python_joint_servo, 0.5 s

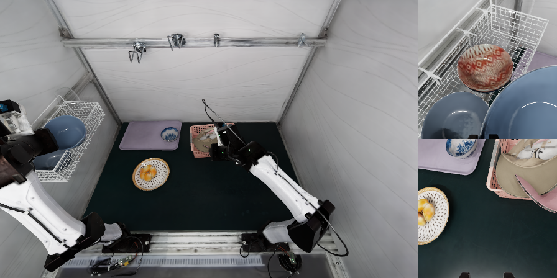R joints 36 78 82 -49 -1 27, 304 -77 282, 56 43 -71, 27 -90 -33, 23. L joints 38 78 136 -89 7 9, 206 444 492, 74 43 -51, 46 -88 -7, 7. Camera -126 -53 883, 64 -1 -77, -1 -100 0
right.servo_j([0.630, 1.369, 1.440, -0.856, -0.009, 0.471])
right.gripper.move(0.023)
left.servo_j([0.655, 1.367, 2.377, -1.559, 0.124, 0.162])
left.gripper.move(0.007)

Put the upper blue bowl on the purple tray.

right.gripper.move(0.024)
left.servo_j([0.263, 1.270, 2.199, -1.470, -0.071, -0.004])
left.gripper.move(0.000)
